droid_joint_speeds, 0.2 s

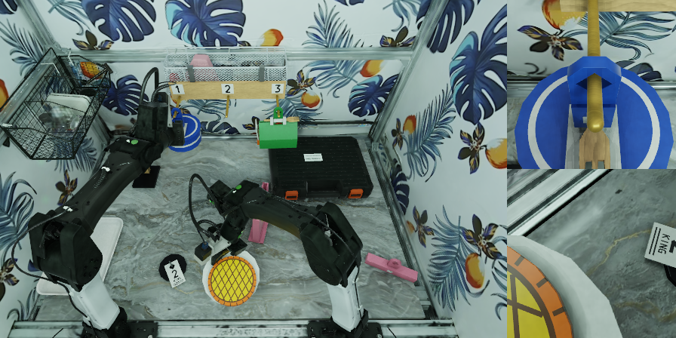R joints 49 113 88 -63 -38 -90, 174 48 114, -46 44 -77, 67 74 3, 0. L joints -11 103 97 -25 -15 -8, 519 188 294, 87 0 -50, 0 -100 0, 48. Camera -127 -58 898, 63 0 -78, -1 -100 0

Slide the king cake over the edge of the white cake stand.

[0.00, -0.17, -0.22, 0.06, 0.00, 0.00, 1.00, 0.00, 0.00, 0.00, 0.00, 0.00, 0.00, 0.48]
